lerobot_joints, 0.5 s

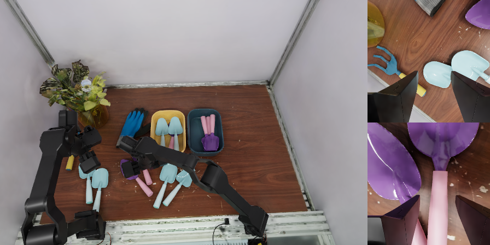R joints 60 137 116 -60 -3 39, 239 133 29, 3 16 -99, 37 -92 -14, 41. L joints 6 74 68 -66 0 64, 268 338 175, 30 4 -95, -80 -53 -27, 37. Camera -111 -21 967, 53 -3 -84, -3 -100 1
{"right_j1.pos": 60.2, "right_j2.pos": 137.1, "right_j3.pos": 116.4, "right_j4.pos": -60.5, "right_j5.pos": -3.3, "right_j6.pos": 39.1, "right_grip.pos": 48, "left_j1.pos": 6.2, "left_j2.pos": 74.1, "left_j3.pos": 67.9, "left_j4.pos": -66.4, "left_j5.pos": -0.4, "left_j6.pos": 63.5, "left_grip.pos": 43}

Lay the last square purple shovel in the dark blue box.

{"right_j1.pos": 60.3, "right_j2.pos": 137.5, "right_j3.pos": 114.8, "right_j4.pos": -58.6, "right_j5.pos": -3.2, "right_j6.pos": 39.5, "right_grip.pos": 0, "left_j1.pos": 6.2, "left_j2.pos": 74.1, "left_j3.pos": 67.9, "left_j4.pos": -66.4, "left_j5.pos": -0.4, "left_j6.pos": 63.5, "left_grip.pos": 43}
